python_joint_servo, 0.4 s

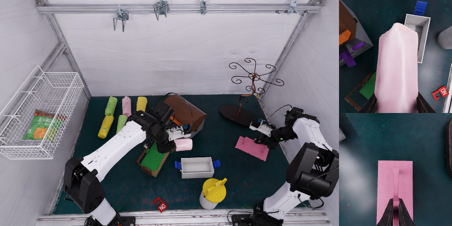R joints -26 98 78 -67 -30 -84, 325 -370 128, 27 42 -87, 85 -53 1, 8. L joints -38 93 88 -64 15 39, 264 46 198, 12 -43 -90, -98 -19 -4, 43. Camera -133 63 875, 65 -1 -76, -2 -100 0
right.servo_j([-0.460, 1.707, 1.361, -1.162, -0.517, -1.464])
right.gripper.move(0.008)
left.servo_j([-0.662, 1.615, 1.533, -1.111, 0.270, 0.672])
left.gripper.move(0.043)

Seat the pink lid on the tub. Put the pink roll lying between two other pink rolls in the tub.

right.gripper.move(0.000)
left.servo_j([-0.787, 1.686, 1.498, -0.982, 0.280, 0.625])
left.gripper.move(0.026)
